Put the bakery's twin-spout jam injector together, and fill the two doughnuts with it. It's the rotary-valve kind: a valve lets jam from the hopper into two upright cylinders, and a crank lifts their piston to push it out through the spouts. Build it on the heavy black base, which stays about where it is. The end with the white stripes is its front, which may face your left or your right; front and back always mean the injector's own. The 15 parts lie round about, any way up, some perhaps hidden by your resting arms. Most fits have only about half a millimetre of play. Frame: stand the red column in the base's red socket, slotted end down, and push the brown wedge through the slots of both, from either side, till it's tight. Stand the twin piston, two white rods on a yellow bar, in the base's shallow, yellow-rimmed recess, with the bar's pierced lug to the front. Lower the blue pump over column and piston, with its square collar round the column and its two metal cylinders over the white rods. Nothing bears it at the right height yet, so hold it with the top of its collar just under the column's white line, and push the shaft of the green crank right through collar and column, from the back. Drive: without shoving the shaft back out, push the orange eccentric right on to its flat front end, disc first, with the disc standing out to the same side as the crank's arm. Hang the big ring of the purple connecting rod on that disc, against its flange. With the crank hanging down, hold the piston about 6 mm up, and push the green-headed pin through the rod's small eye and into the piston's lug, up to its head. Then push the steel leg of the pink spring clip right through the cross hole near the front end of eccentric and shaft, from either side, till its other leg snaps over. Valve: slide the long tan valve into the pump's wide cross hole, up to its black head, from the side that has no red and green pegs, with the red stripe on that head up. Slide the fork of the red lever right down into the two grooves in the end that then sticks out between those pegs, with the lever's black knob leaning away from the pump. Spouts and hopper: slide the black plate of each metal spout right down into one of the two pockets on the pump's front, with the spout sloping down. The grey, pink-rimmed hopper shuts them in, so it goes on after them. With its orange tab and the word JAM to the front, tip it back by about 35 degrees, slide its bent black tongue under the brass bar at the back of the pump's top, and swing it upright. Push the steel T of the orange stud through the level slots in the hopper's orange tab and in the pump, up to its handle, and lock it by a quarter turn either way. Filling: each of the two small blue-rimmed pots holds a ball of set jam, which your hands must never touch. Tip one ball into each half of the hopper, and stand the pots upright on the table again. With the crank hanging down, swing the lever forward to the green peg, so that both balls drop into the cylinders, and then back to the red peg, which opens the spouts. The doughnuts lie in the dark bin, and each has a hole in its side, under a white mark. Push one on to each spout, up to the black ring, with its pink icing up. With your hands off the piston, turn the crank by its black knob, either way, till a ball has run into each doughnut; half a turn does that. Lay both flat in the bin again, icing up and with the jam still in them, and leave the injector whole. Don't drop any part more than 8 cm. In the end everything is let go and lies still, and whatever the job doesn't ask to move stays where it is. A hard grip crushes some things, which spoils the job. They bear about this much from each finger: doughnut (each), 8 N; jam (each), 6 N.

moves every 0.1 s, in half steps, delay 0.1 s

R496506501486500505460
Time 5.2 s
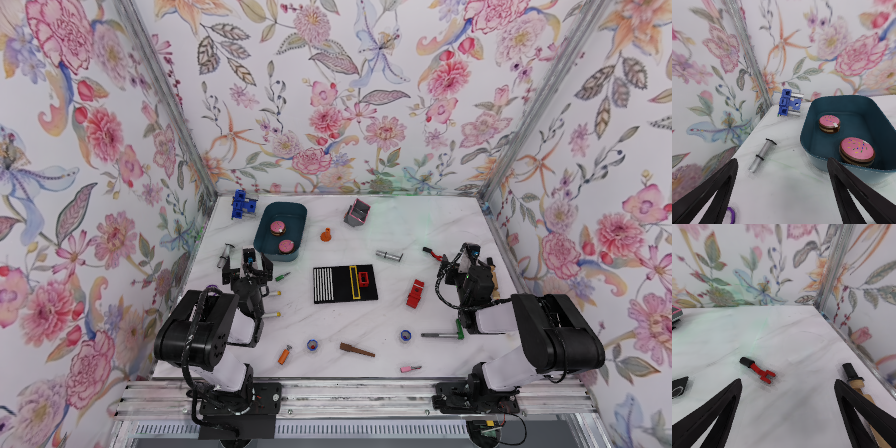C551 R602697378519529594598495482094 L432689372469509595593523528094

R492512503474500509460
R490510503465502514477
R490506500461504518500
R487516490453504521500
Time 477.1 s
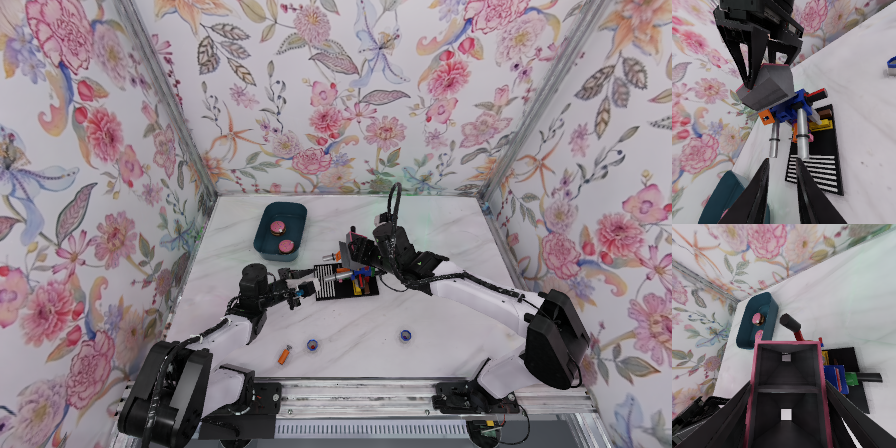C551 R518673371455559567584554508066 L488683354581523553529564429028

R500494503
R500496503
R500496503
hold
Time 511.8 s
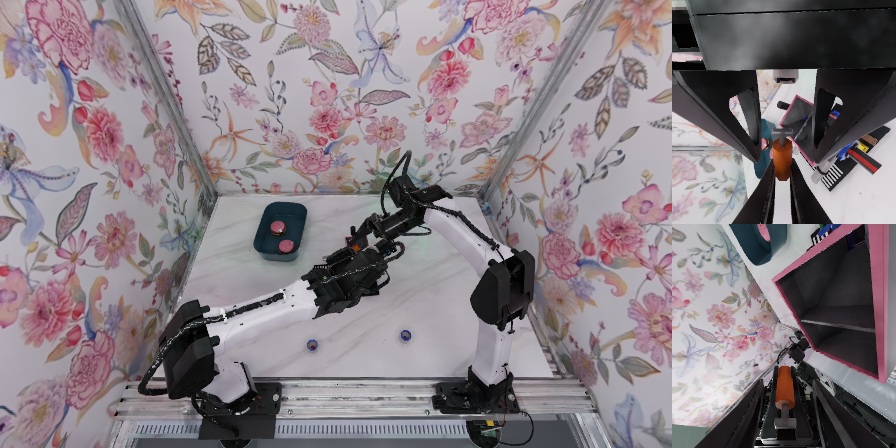C551 R514661361418553476557569455050 L510663359507548587557570457015

R506488498510502500500
R506488498510502500500
R504490499508500501500
R503494500507500500500
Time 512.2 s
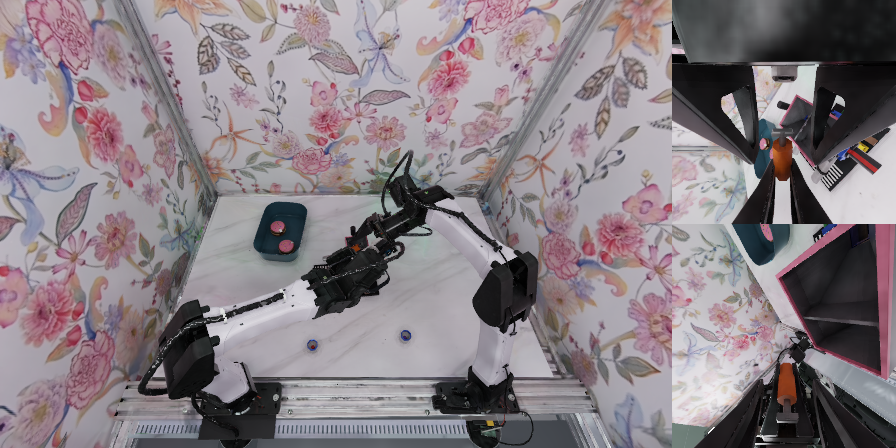C551 R514659360418552478556570457050 L510663359507548587557570457015

R502502503
R501506502
R501506502
R500504500
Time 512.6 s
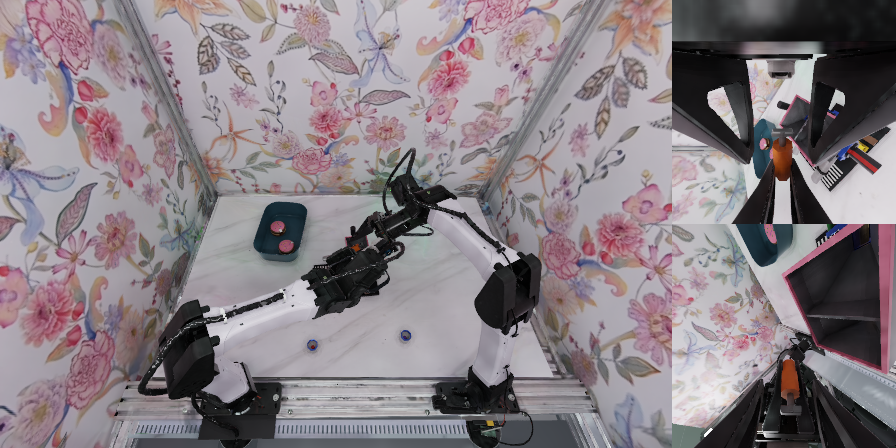C551 R515659361418553479557570457050 L510663359507548587557570457015

hold
hold
R500502500500500500460
R498502501497500500460
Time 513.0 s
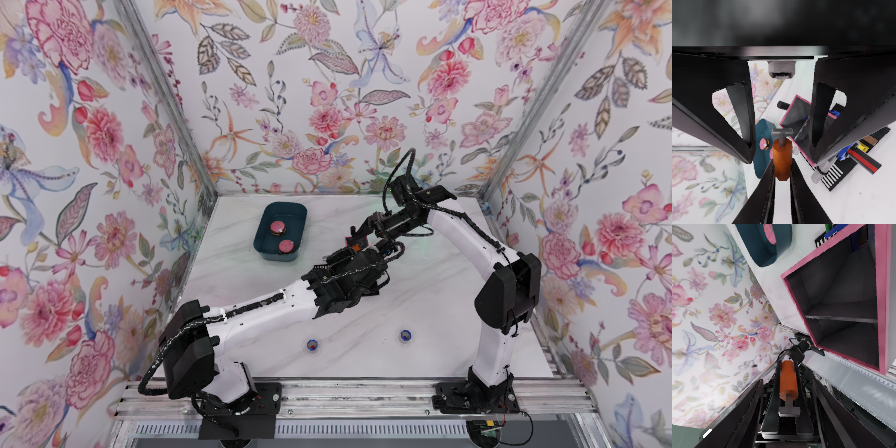C551 R515659361418553479557571458032 L510663359507548587557570457015

R498502501497500500469
R498502501497500500485
R498500501498500501486
R498500501498500501486
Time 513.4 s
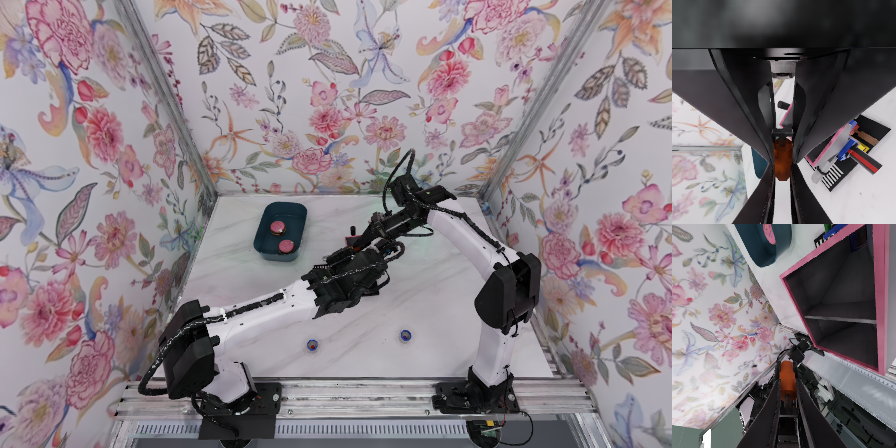C551 R515660360418553479557570458015 L510663359507548588557570457015

L500500500500500500514
L497498500500500500513
L498494491500500500511
L497490482
L494482469
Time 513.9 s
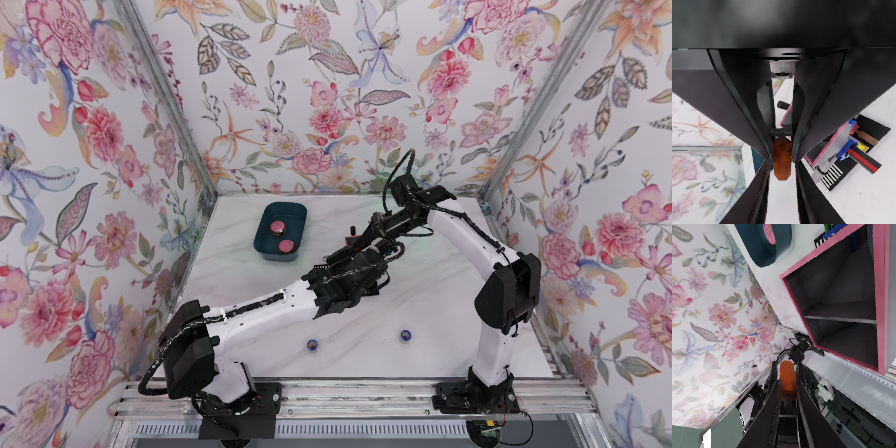C551 R515660360418553479557570458015 L510663359508548587556570456027

L491476464
L486474468
L484474469
L479474476503494498500
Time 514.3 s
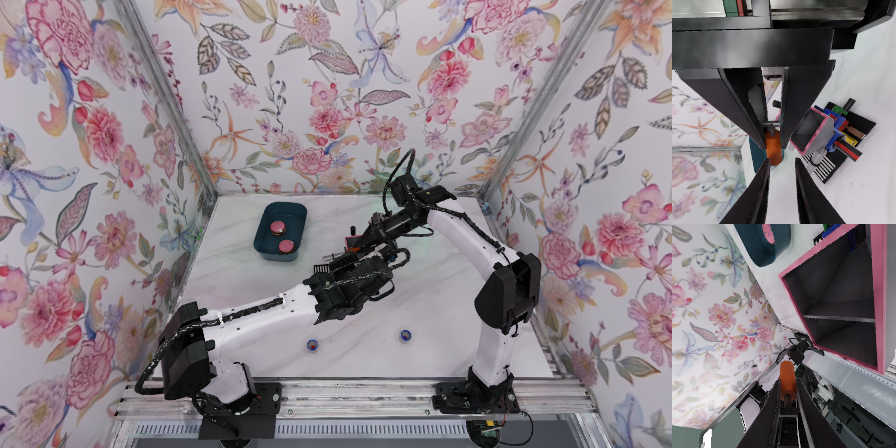C551 R515660360418554479557570457015 L511661354509549587555570455027

L480474480503494498500
L481474482503494498500
L479474483503494498500
L479474483503494498500
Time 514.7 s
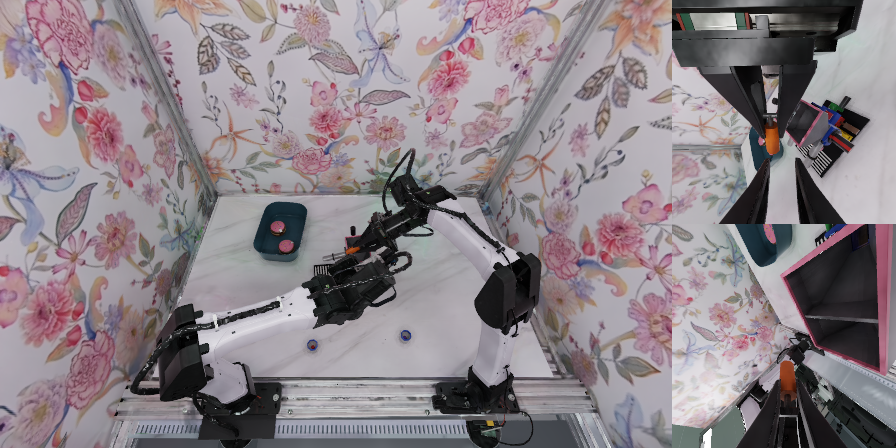C551 R515659360418553479557571458015 L511660351508550586555570455027

L479474483503496498500
L480476487503496498500
L481478495504496499500
L483480498504496499500
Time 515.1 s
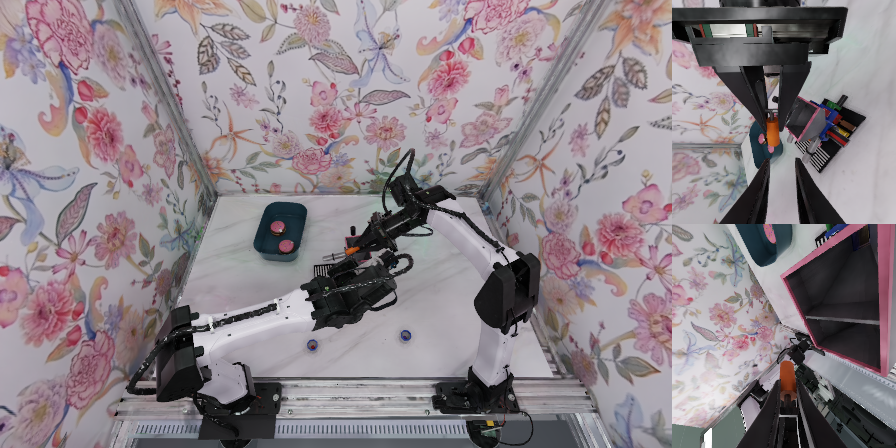C551 R515660361418553479556571457015 L511659349508550586555570454027

L484482499506496498500
L484482499505496496500
L486482498505496496500
L486486498
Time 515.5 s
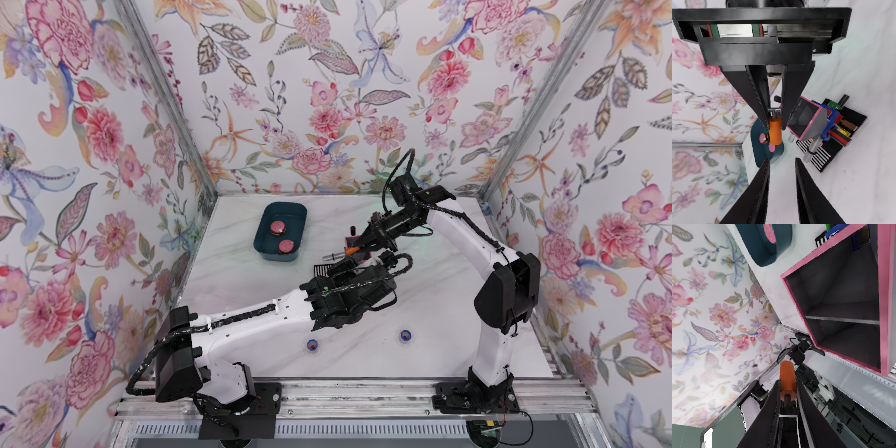C551 R515660361418553479556571457015 L510658349508549587556570456027

L492494499
L494502499
L497506500
L499506498
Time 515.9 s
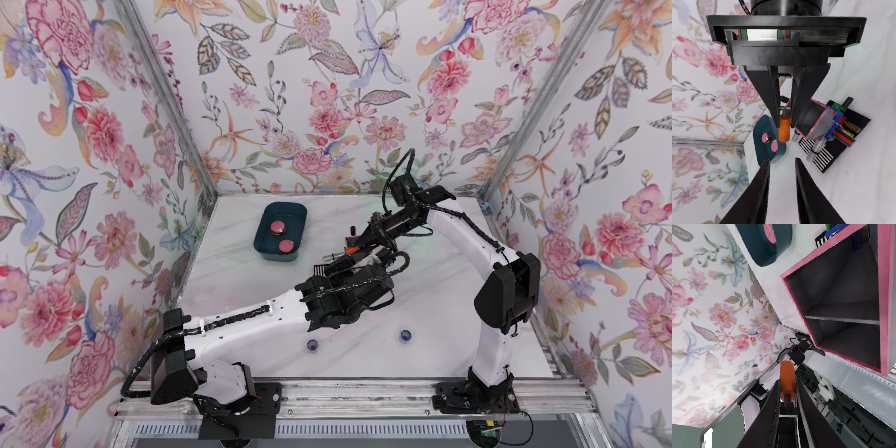C551 R515660361418553479556571457015 L509656349508547588558570457027

L500506500
L500506500
L500506500
L500506500
L500506500
L500506500
L500504500
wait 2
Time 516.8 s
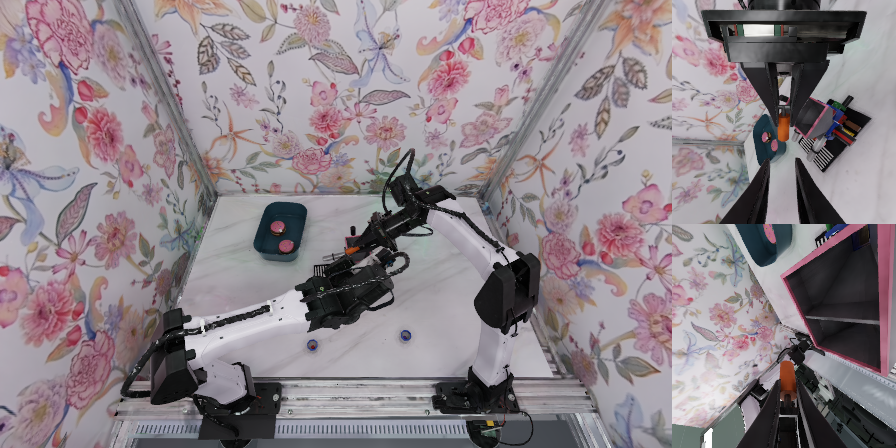C551 R515660361418553479556571457015 L509656348507548588557570457027

hold
R504478535500510507490 L496480508490510497523
R506456571502522516490 L494456515481520492523
R510432598504530525490 L495428526476532488513
R516420613505534529490 L501400534476542485500
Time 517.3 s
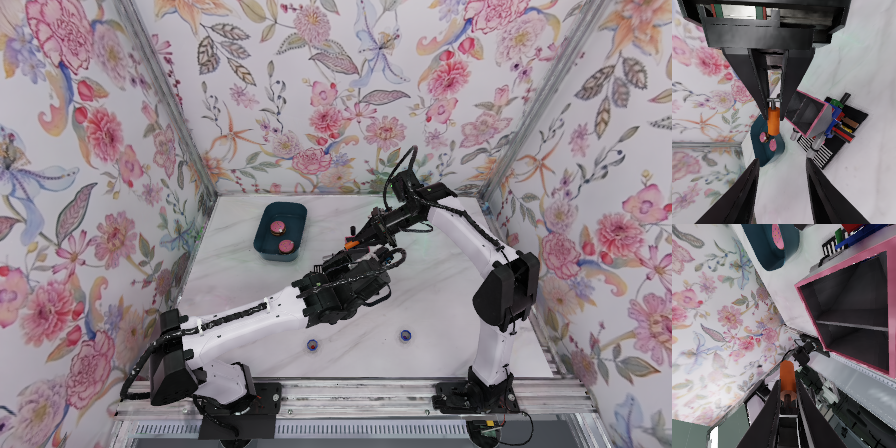C551 R515655368414549486549574454015 L507654351511554584557566450049

R519410611505532534490 L512398539479552489500
R519404604505530534490 L521408544480562493500
R521412587504524532490 L527428555483566498500
R521416574506520528490 L534446565486570498500
